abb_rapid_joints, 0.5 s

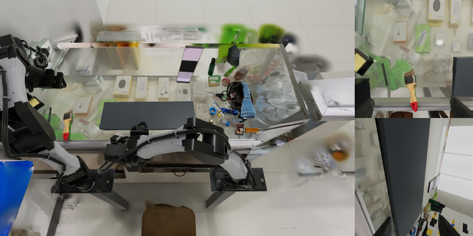R joints 83 123 87 -48 61 -10, 194 83 92, 87 -5 -50, 50 2 87, 54. L joints 26 93 91 -69 10 25, 336 440 213, 36 -1 -93, -1 -100 0, 92. Camera -196 -37 890, 49 -2 -87, -1 -100 2
T_ROB_R: MoveAbsJ [83.5,122.9,87.0,-48.3,60.6,-9.9], vmax, fine, tool0;
T_ROB_R: g_MoveTo 54.0;
T_ROB_L: MoveAbsJ [25.7,93.1,91.2,-69.4,10.0,24.6], vmax, fine, tool0;
T_ROB_L: g_MoveTo 91.8;

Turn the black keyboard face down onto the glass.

T_ROB_R: MoveAbsJ [83.8,122.1,86.4,-49.6,55.8,-8.6], vmax, fine, tool0;
T_ROB_R: g_MoveTo 54.6;
